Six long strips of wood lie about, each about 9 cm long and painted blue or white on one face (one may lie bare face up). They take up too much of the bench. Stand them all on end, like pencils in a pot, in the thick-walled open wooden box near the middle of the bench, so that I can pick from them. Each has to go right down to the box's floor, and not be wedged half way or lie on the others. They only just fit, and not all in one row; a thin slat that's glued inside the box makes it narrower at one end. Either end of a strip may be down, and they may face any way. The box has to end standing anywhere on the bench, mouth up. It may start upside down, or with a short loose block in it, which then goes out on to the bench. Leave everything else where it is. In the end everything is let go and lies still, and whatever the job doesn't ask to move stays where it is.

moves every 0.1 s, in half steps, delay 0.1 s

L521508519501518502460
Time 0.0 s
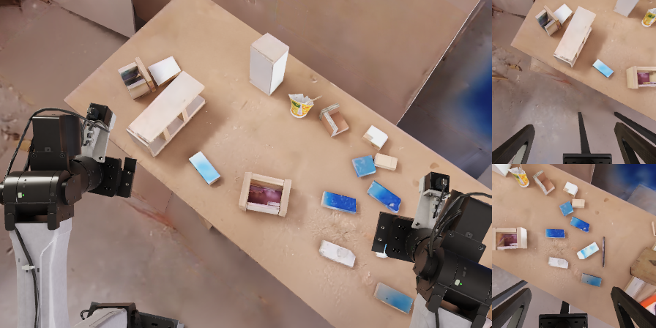C569 R577695293511589545597500477092 L443694321505587549598504481092

L542514539501534502460
L578534567500560504472
L605544586500578504492
L627552590503588501500
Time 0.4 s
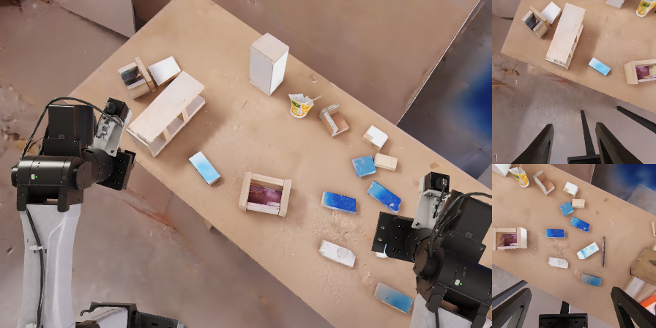C569 R577695293511589545597500477092 L450701327512590542592505461046

L635550584506590498500
L641546573511590495500
L644544563512590493500
L646552549511588491500
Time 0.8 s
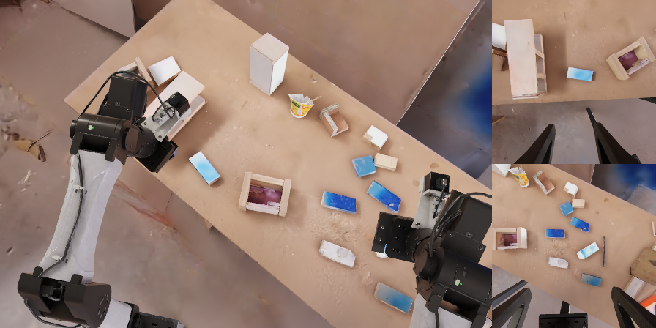C569 R577695293511589545597500477092 L469715338526592529567504426046

L648558542511586489500
L648564527509584485500
L648566518508584484500
L647570504508582482500
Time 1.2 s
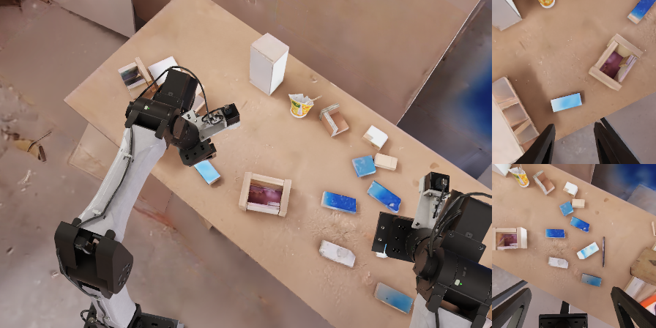C569 R577695293511589545597500477092 L489729342537592514532501405046

L646572495509580481500
L639574481507576480500
L634574474506574478500
L607560475501556482500
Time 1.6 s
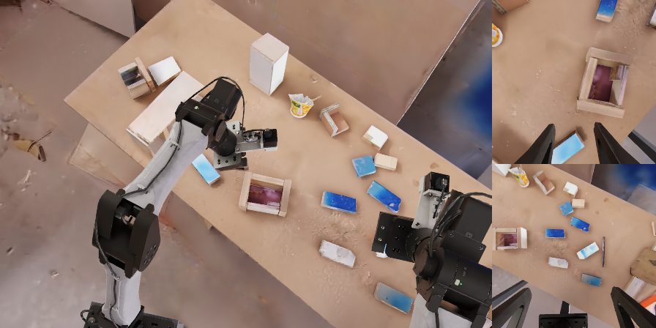C569 R577695293511589545597500477092 L508745340543590499496501400046

L579548476498542486500
L546518485497524488500
L530498494500514489500
L521486498500510489500
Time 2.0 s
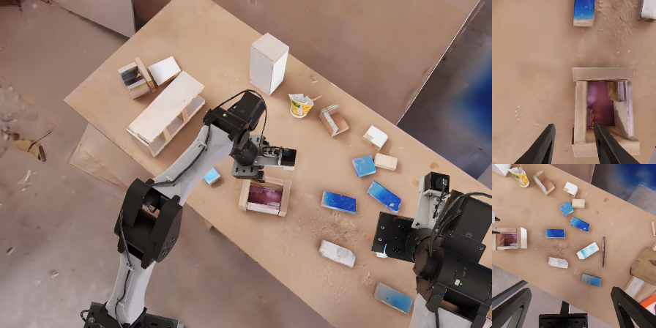C569 R577695293511589545597500477092 L515753337544589492481500402046

L521486498498508490500
L519488494496508491500
L519488494496506491500
L513496490495504493500
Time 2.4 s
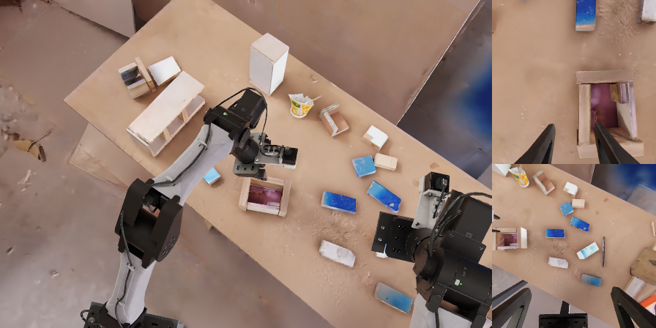C569 R577695293511589545597500477092 L517751339547588493480503402046

L507500491497504497500
L504502494
L502502495
hold
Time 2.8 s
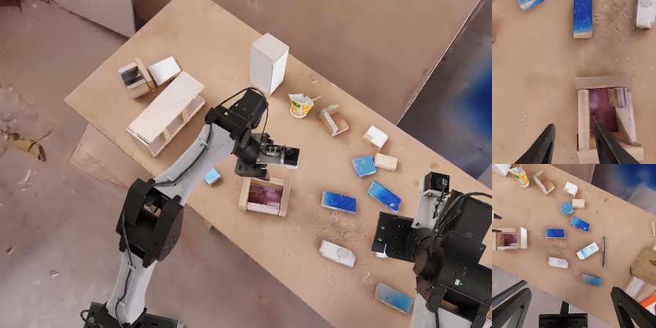C569 R577695293511589545597500477092 L518752338548587491478502403046

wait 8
L499506492
L501514482
L502526480
L501528482
